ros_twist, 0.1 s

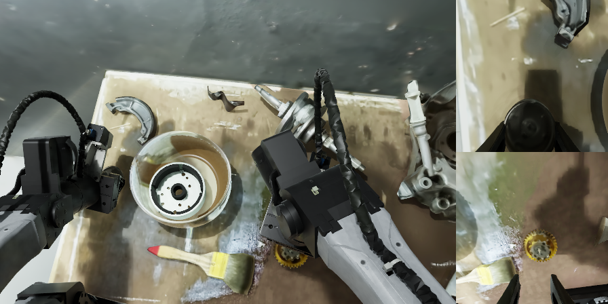R 204 -89 105, 5 -5 -100, -13 -99 5, 34. L 240 268 18, 48 -4 -87, -1 -100 4, 48. Camera 93 -5 700, 35 8 -93, 22 -97 0

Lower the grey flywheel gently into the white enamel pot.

right_twist: {linear: {x: -0.010, y: -0.080, z: -0.022}, angular: {x: 0.02, y: -0.04, z: 0.20}}
right_gripper: {position: 0.032}
left_twist: {linear: {x: 0.000, y: 0.000, z: 0.000}, angular: {x: 0.00, y: 0.00, z: 0.00}}
left_gripper: {position: 0.003}
